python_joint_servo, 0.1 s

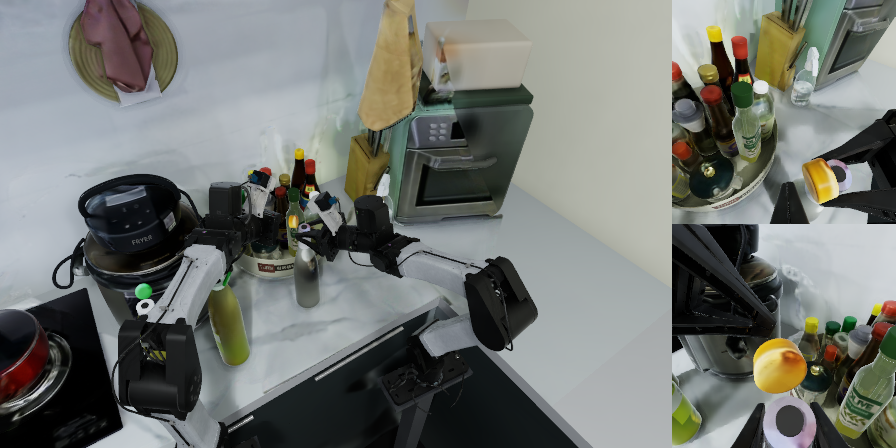R joints 13 60 35 11 -29 -7, 327 -93 251, 72 66 -21, 67 -74 -1, 31. L joints -31 86 76 -20 25 4, 349 -45 294, 46 -77 -45, -81 -57 13, 0. Camera -370 167 973, 65 -32 -68, -44 -90 0
right.servo_j([0.225, 1.053, 0.614, 0.193, -0.501, -0.119])
right.gripper.move(0.031)
left.servo_j([-0.548, 1.496, 1.328, -0.341, 0.430, 0.072])
left.gripper.move(0.000)

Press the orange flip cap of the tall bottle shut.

right.gripper.move(0.000)
left.servo_j([-0.549, 1.514, 1.335, -0.333, 0.435, 0.082])
